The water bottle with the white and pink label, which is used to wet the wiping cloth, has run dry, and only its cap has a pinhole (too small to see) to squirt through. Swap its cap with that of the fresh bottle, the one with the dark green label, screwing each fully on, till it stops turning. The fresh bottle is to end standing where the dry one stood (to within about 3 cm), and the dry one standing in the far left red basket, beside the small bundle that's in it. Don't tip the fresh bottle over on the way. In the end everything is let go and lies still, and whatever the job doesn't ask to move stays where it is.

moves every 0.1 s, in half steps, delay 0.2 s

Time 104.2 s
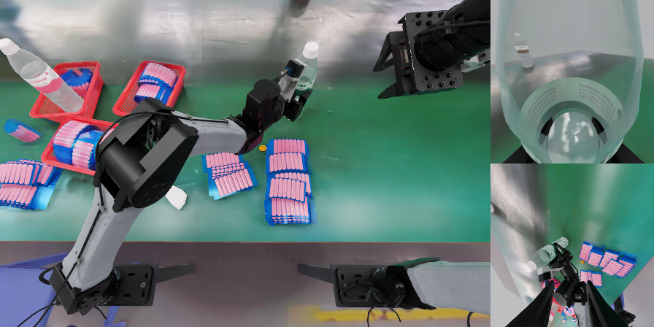C566 R557566322492593536511537408046 L539608363569511572572501431054

L501508498499500502525
L506514492
L505520489496502505500
L504522491496502505500
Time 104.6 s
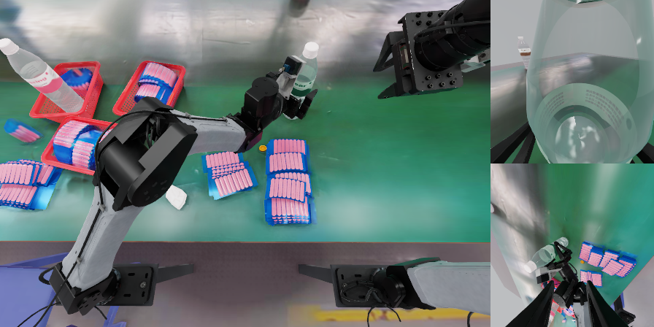C566 R557566322492593536511537408046 L538606364568509573573501432093

L500520494494500504500
L500520496494500504500
L500520496496500505500
L483512478496500505500
L468502463
L455484448
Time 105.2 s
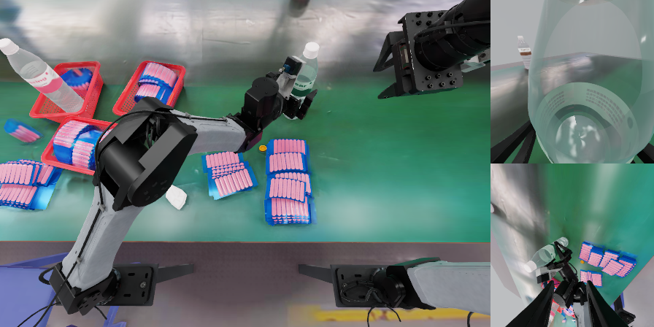C566 R557566322492593536511537408046 L537608364568510573573501432094

L458426450506502492500
L467378460516502483500
L476368470519500480500
L483392478516500483500
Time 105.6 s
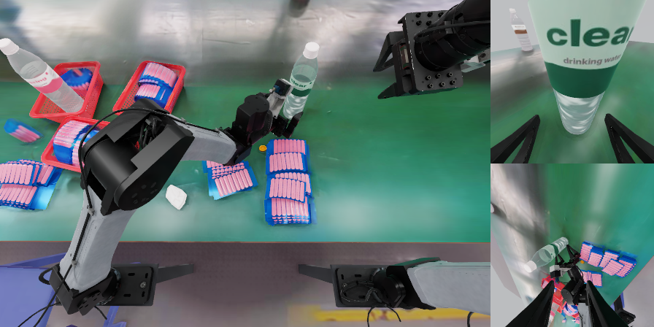C566 R557566322492593536511537408046 L530619356566523571573501431094

L484418480513500486500
L486434481509500489500
L486436481509500489500
L489428485510502487500
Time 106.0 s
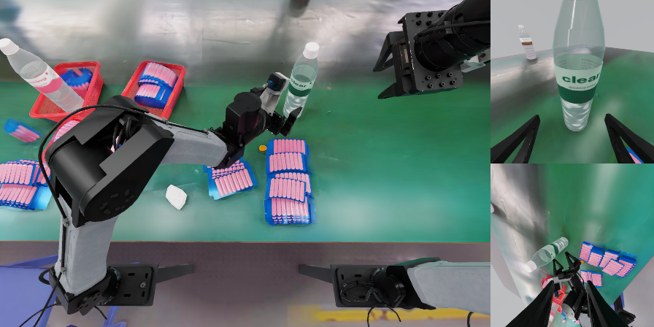C566 R557566322492593536511537408046 L526611352567518572573501432094

L491422485510502487500
L491422485510500487500
L489426485510500487500
L492430488510500487500
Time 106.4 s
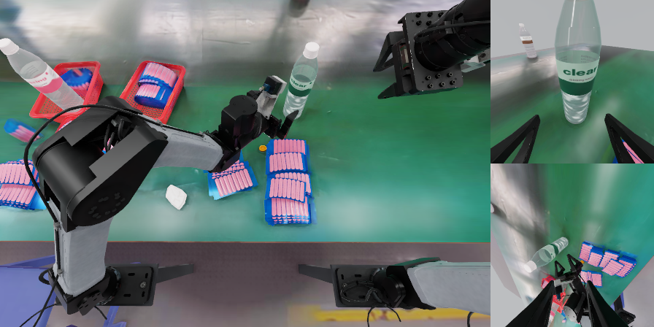C566 R557566322492593536511537408046 L524610350567519572573501432094

L497436492510500487500
L500438496510500487500
L500438496510500487500
L500440496509500489500
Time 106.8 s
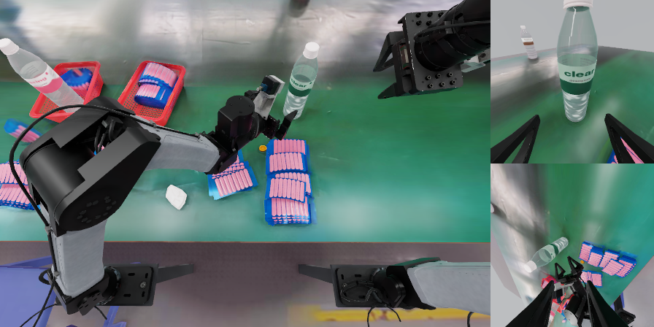C566 R557566322492593536511537408046 L523609349567518572573501432094

L500442496509500489500
L502444496509500489500
L503460499506502492500
L503484497
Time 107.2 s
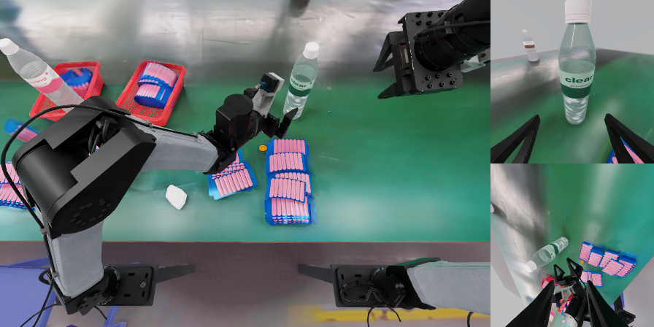C566 R557566322492593536511537408046 L523603348568514572573501432094

L501506498
L501510498
L501510498
L501510498
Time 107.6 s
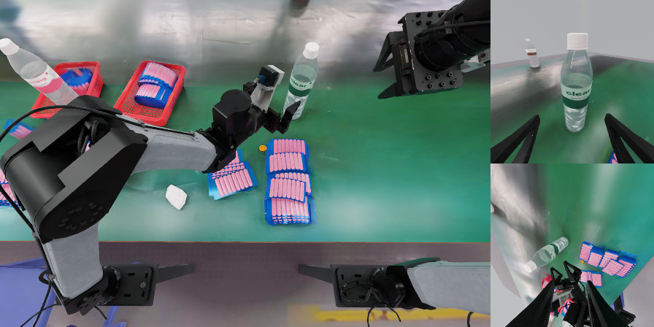C566 R557566322492593536511537408046 L523600348568511572573500432094

L501510498
L501510498
L501510498
L500510500
L500508500
L500508500
L499508502
L499506502
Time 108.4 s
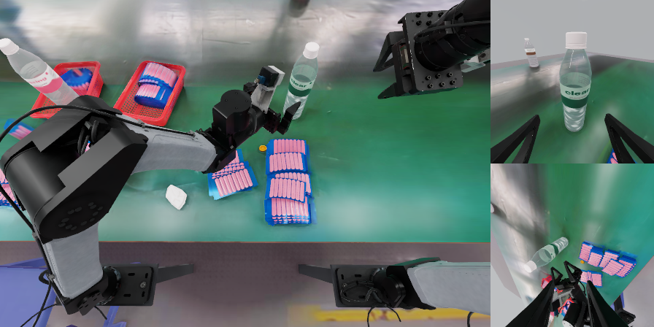C566 R557566322492593536511537408046 L523600348569511572572500431094

L499504502
L499504502
hold
hold
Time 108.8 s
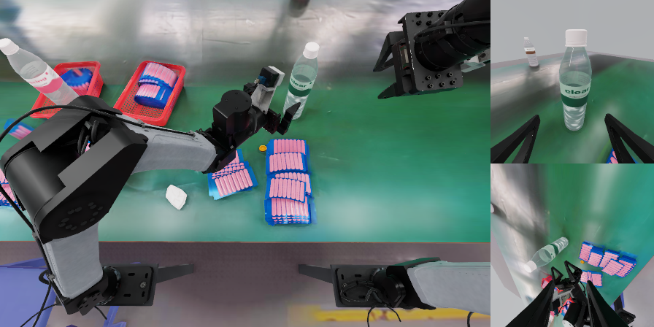C566 R557566322492593536511537408046 L523601348569512572572500431094

hold
hold
hold
hold
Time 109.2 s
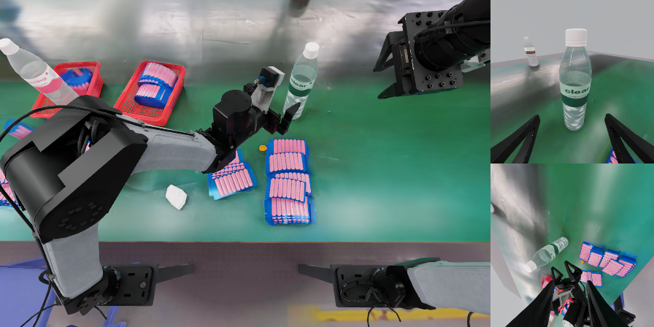C566 R557566322492593536511537408046 L523601348569512572572500431094

done
